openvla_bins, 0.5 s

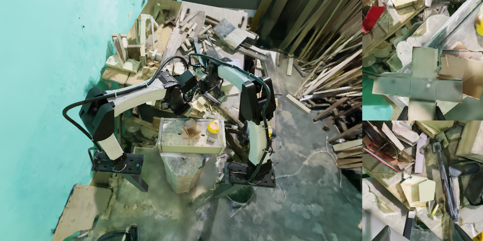R 119 -166 1024, -18 23 95, 79 -54 29, 63. L -3 -42 869, 17 33 93, 64 68 -36, 24. Camera 1020, 2 -46 -89

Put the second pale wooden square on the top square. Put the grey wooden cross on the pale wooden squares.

130 136 157 126 128 126 171 149 158 130 127 127 128 31
